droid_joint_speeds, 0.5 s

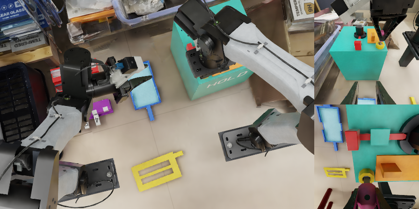R joints 29 82 60 -70 -1 22, 196 -140 287, -4 -1 -100, 11 -99 0, 25. L joints -22 81 23 22 56 32, 222 11 287, 11 -93 -34, -99 -12 0, 28. Camera -8 36 1157, 16 -4 -99, -23 -97 0

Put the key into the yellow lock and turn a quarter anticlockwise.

[0.00, -0.01, -0.06, 0.06, 0.00, -0.07, 1.00, 0.00, 0.00, 0.00, 0.00, 0.00, 0.00, 0.70]
